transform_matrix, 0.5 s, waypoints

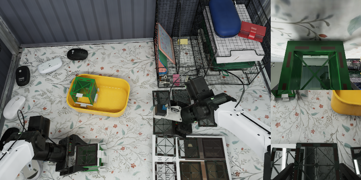R 284 -101 91, 6 63 -77, 100 -7 1, 74. L 186 188 61, 0 -72 -70, 100 0 -1, 77. Camera -5 11 864, 49 -1 -87, -5 -100 -1
right matrix: 0.045 0.997 0.055 0.284 0.772 -0.070 0.632 -0.101 0.634 0.014 -0.773 0.091; gripper: 0.074
left matrix: -0.008 1.000 -0.001 0.186 0.696 0.005 -0.718 0.188 -0.718 -0.007 -0.696 0.061; gripper: 0.077

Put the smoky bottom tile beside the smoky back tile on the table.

right matrix: 0.031 0.999 0.033 0.327 0.736 -0.045 0.675 -0.179 0.676 0.003 -0.737 0.060; gripper: 0.063
left matrix: -0.007 1.000 -0.010 0.183 0.733 -0.002 -0.680 0.195 -0.680 -0.012 -0.733 0.054; gripper: 0.035
